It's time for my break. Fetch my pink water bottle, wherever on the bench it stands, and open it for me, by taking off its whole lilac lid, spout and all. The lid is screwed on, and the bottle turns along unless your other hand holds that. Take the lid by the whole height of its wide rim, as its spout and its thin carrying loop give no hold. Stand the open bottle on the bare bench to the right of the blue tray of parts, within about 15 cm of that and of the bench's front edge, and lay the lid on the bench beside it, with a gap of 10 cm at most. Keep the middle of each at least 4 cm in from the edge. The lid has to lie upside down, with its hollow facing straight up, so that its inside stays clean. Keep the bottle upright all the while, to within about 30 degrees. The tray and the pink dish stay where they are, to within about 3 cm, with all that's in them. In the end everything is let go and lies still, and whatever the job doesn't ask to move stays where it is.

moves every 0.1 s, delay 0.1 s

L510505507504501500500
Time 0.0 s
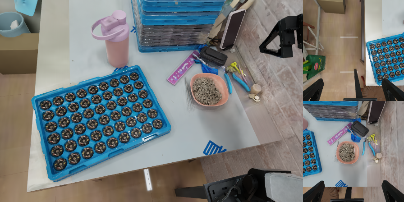C563 R577563319490588546598500521095 L403565284491588547598500520095

L520511514508503500500
L530514521512504500500
L531509526516504501500
L529505530519502501500
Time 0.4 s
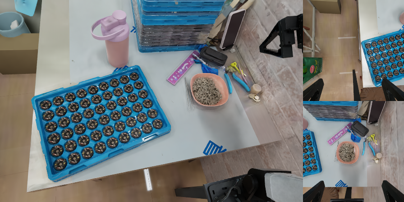C563 R577563319490588546598500521095 L411571286495587549599498514095

L527504533521501501500
L527504534521501501500
L527503535522501501500
L527501536523501500500
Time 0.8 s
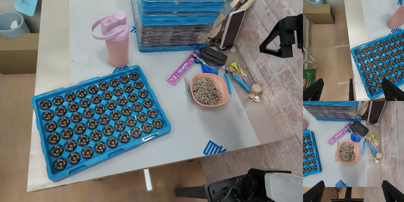C563 R577563319490588546598500521095 L423578293499580560600497506095

L528500536523501500500
L528498536524500499500
L529497537524501499500
L529496537525501499500
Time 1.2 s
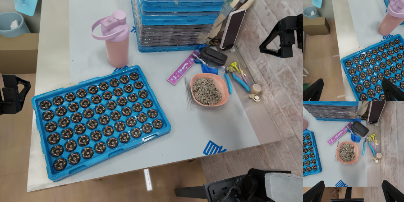C563 R577563319490588546598500521095 L435587301503570572600496499095

L529494537525501499500
L530495537525501498500
L530496537524501498500
L530496536524501497500
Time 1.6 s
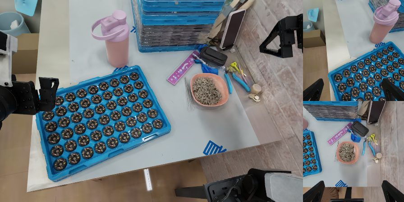C563 R577563319490588546598500521095 L444591308507559580600497493095

L531494536524502497500
L532493535525502497500
L532492535525502496500
L533491534525503496500
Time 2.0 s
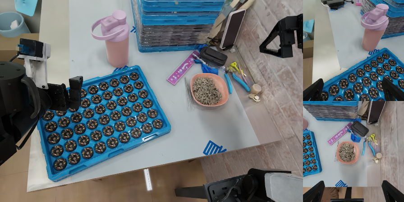C563 R577563319490588546598500521095 L455598316511547587599498488095

L533490533525503496500
L533489532525503497500
L531491531524503497500
L529492532523503497500
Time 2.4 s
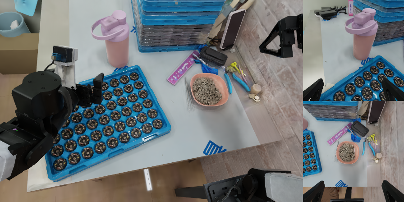C563 R577563319490588546598500521095 L467606326517533593598500482095

L527489531522503496500
L521479526520502496500
L516476524518501496500
L511478522515500496500
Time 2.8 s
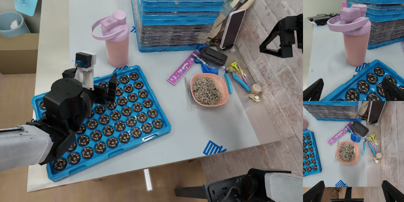C563 R577563319490588546598500521095 L473611332520525595598502479095

L508487521511500497500
L506494518508500498500
L505494515507500498500
L506492513507500498500
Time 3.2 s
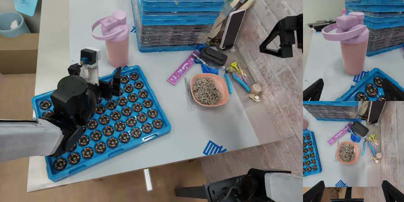C563 R577563319490588546598500521095 L476611337521518596598501479095

L505492512506500498500
L504493512506500499500
L504494511506500499500
L503495511505500499500
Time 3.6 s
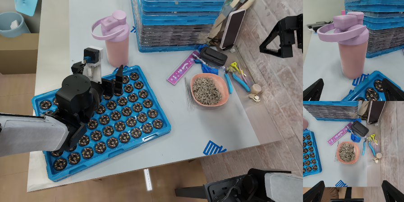C563 R577563319490588546598500521095 L477612339521517596598501478095

L502494509505500499500
L502491507505500499500
L501490506505500499500
L501490505505500499500
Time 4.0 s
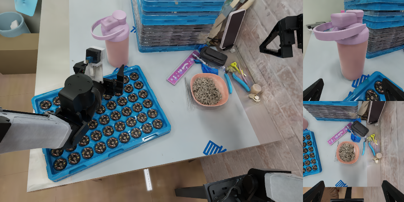C563 R577563319490588546598500521095 L478613341521516596598501478095

L501491505504500499500
L501491505504500499500
L500493504504500499500
L500495503
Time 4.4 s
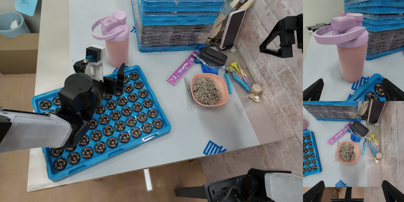C563 R577563319490588546598500521095 L478611342521513597598501478095

L499498501
hold
hold
hold
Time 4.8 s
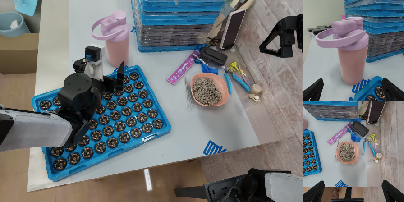C563 R577563319490588546598500521095 L478611342521512597598501479095

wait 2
L501502508502500499500
L503504516505500499500
L505507528508500498500
L507509532510500498500
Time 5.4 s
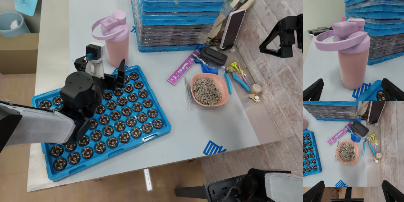C563 R577563319490588546598500521095 L478612346520509598598501480095

L506503522509501498500
L507499520508502498500
L507495518507502499500
L507495517505502499500
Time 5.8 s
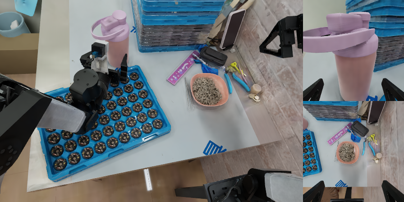C563 R577563319490588546598500521095 L480614355519499598598501481095

L506501514
L506504512
L506506513
L505510509498502501500
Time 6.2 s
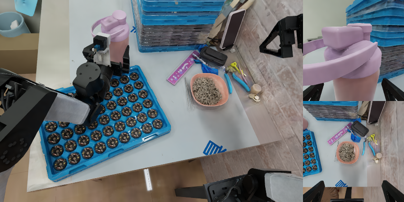C563 R577563319490588546598500521095 L481611360519494598598500481095

L505513507496502502500
L505515506495502502500
L505513508496502502500
L505513509496502502500
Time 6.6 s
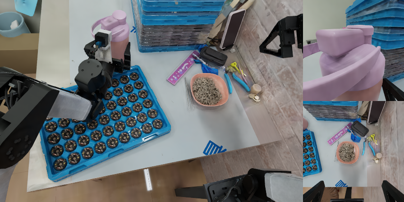C563 R577563319490588546598500521095 L481611363519494598598500481095

L504514509496502502500
L504515506495502502500
L504514503495502502500
L504513500495502502500
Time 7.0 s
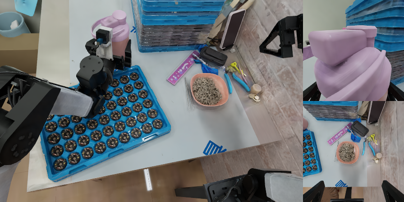C563 R577563319490588546598500521095 L481611365519494598598500481095

L504513500496502502500
L504512500496502502500
L504512500496502502500
L503510499497501501500
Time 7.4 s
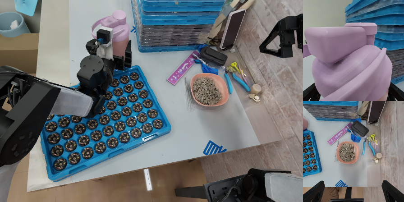C563 R577563319490588546598500521095 L482612365520495598598501480095

L502507499
L502504499
hold
hold
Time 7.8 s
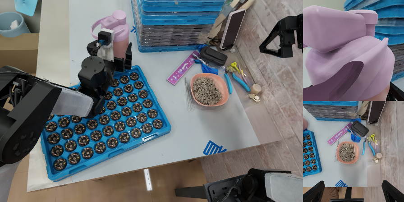C563 R577563319490588546598500521095 L482615365520497598598501480095

hold
hold
L500499500500500500470
L499499500500500500470
L500499500500501500484
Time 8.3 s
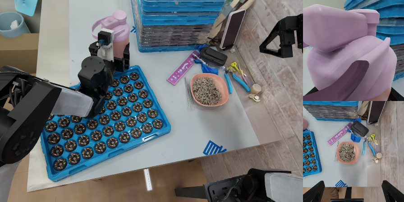C563 R577563319490588546598500521095 L482615365520497598598501480081

L500499500500500500484
L501499500500501500484
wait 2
L501482500
L502464500
L501448499
L501432499
L499434499505500498490
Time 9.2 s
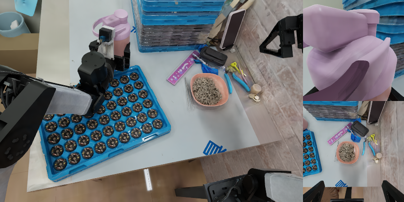C563 R577563319490588546598500521095 L482614366521505598598503479082

L499436499510499496490
L498438500513499494490
L498438500515498494490
L497436501516498494490
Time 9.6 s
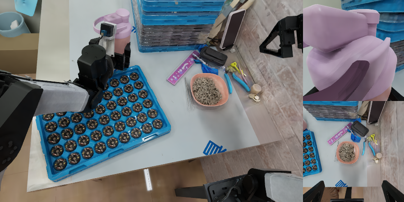C563 R577563319490588546598500521095 L483614365522513597597504477082

L498436501516498493490
L497437501516498493490
L498441501515499494490
L498452501513499494490
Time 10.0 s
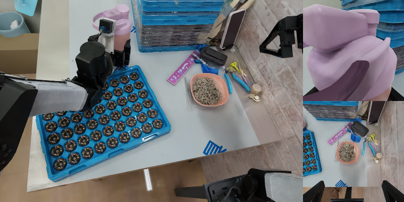C563 R577563319490588546598500521095 L483608365522510597597503478082

L498468501511499496490
L499483501507499497490
L500494501504499498490
hold
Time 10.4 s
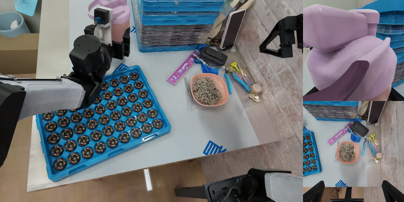C563 R577563319490588546598500521095 L482598365522499598598502478082

hold
L500503502
L500505501
L501506501
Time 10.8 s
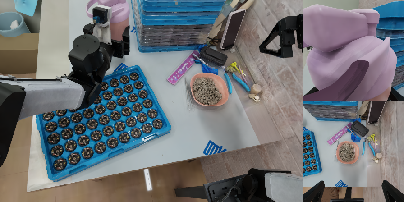C563 R577563319490588546598500521095 L482596365521497598598501479082

L501506501
L501506501
L501506501
L501506501
L500506501
L500507501
L500505501
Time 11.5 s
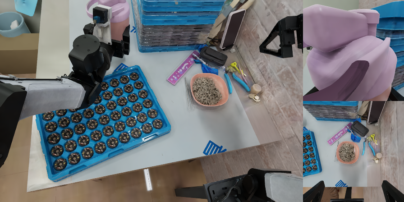C563 R577563319490588546598500521095 L482596365521497598598501479082

L501503500
hold
hold
hold
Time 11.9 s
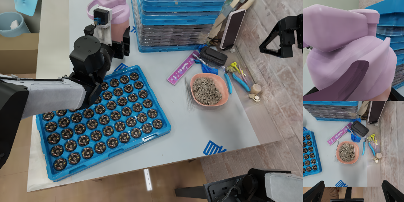C563 R577563319490588546598500521095 L482598366521498598598501479082

L502499487500504500490
L504499473500507500490
L505499459500510500490
L509493450500513500490
L513478448504515498490
R501502499499503501500 L520466450507515496490
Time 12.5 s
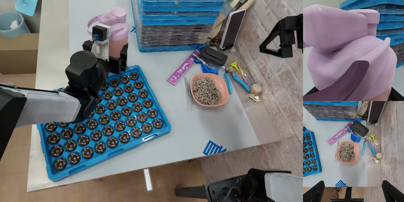C563 R577563319490588546598500521095 L482606355527506596596502473082

R501503498499506502500 L525465451508514496490
R502505497498509503500 L527471452507513496490
R503506495497513504500 L531479455505512497490
R503505494498516505500 L533485459504510498490
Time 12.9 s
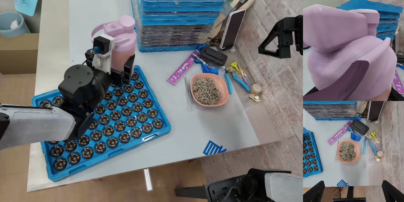C563 R578565319490589544599502516095 L489601342539502592592502461082

R504506493498517506500 L533487462503509498490
R503505492498518506500 L533487465503506498490
R503504493498519506500 L532487468503505498490
R504504494498519506500 L531486471503502498490
